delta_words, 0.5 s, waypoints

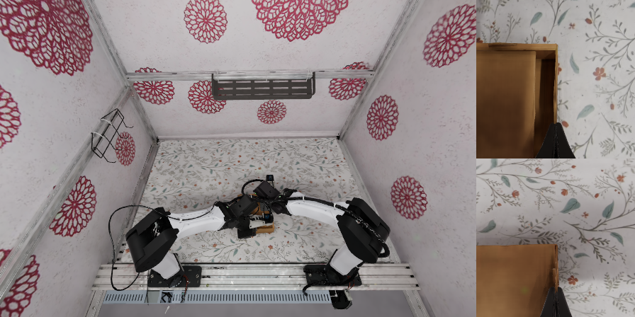R 125 827 418, 0 86 51, 100 -2 4, 2. L 50 836 292, 48 87 5, 6 2 -100, 2. Camera 891, -2 78 63, 100 2 0

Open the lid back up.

R up 2 away 1 tipnear 1 close 2 L right 0 close 2
